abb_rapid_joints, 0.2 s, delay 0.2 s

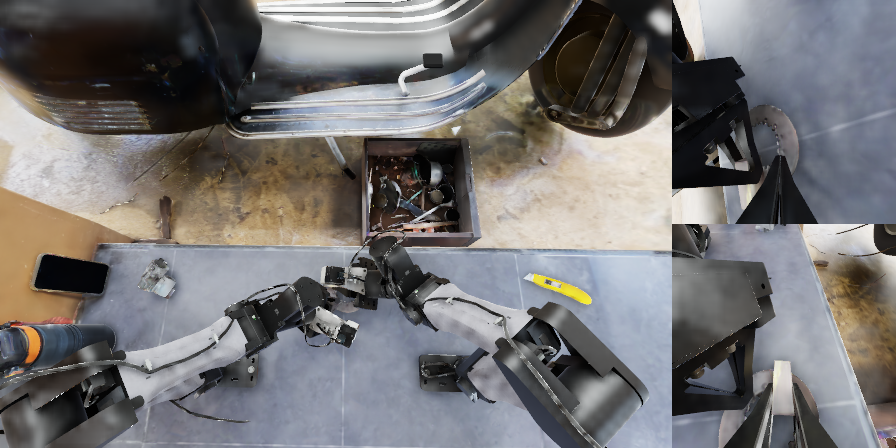R joints 40 90 25 15 -32 -35, 181 3 21, 8 75 -66, 100 -9 1, 18. L joints -58 77 19 9 9 57, 140 10 16, 21 -62 -76, -82 31 -48, 0. Camera 87 1 775, 30 1 -95, 2 -100 -1
T_ROB_R: MoveAbsJ [39.7,89.7,24.7,14.8,-31.5,-34.6], vmax, fine, tool0;
T_ROB_R: g_MoveTo 18.3;
T_ROB_L: MoveAbsJ [-57.8,77.3,18.7,9.2,9.2,57.4], vmax, fine, tool0;
T_ROB_L: g_MoveTo 0.0;

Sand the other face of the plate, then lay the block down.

T_ROB_R: MoveAbsJ [36.8,88.9,26.2,9.3,-29.0,-38.6], vmax, fine, tool0;
T_ROB_R: g_MoveTo 5.5;
T_ROB_L: MoveAbsJ [-57.6,77.8,18.4,6.4,8.9,57.3], vmax, fine, tool0;
